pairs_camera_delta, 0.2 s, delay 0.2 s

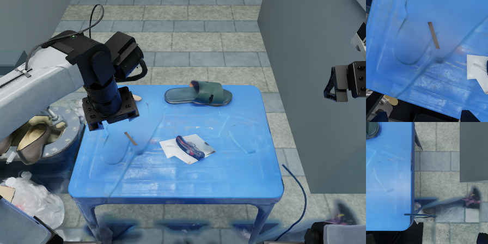R 353 -62 519, 0 17 99, 100 -2 0, 92. L -167 -2 611, -7 41 91, 93 -30 21, 66. Camera 692, 0 -59 -81

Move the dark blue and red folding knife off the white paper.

L: position x=+54 y=+5 z=+24 rotation rx=-2.0 ry=-3.0 rz=-8.4 grip=-1
